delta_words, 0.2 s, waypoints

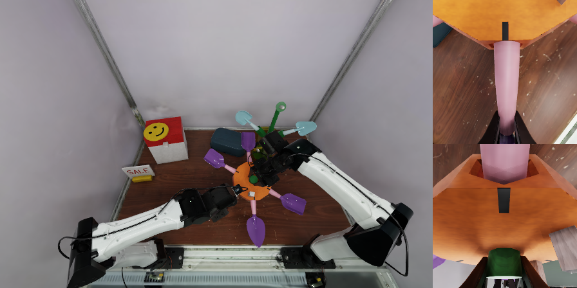R 151 588 299, -38 92 7, 50 27 -82, 32. L 9 638 227, 26 85 45, 51 28 -82, 18. Camera 800, -1 77 64, 100 1 0

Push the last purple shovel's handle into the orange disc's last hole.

R left 8 up 3 near 6 tipnear 1 ccw 1 tipleft 2 close 32 L right 11 up 5 away 5 tipright 1 close 18
